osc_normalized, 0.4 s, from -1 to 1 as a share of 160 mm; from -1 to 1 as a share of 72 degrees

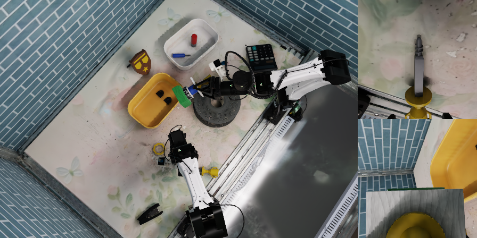R 294 -67 202, 79 55 -28, -17 -23 -96, 69. L 141 173 89, -16 -10 -98, 53 -85 0, 39. Camera 72 344 1417, 17 -21 -96, -79 -62 0

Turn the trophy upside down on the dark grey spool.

[0.003, 0.002, 0.006, 0.003, -0.005, 0.000, 0.40, 0.000, 0.000, 0.000, 0.000, 0.000, 0.000, 0.17]
